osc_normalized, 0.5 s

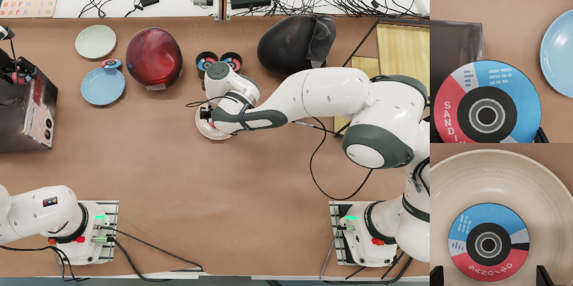R 403 21 47, 0 -1 -100, 6 -100 1, 89. L 490 741 224, -1 -5 -100, 15 -99 5, 87. Camera -37 23 1038, 32 1 -95, 0 -100 -2

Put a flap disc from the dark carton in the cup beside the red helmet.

[-0.022, 0.006, -0.052, 0.000, 0.000, 0.000, -1.00, 0.034, -0.456, 0.010, -0.001, 0.004, -0.015, -0.60]
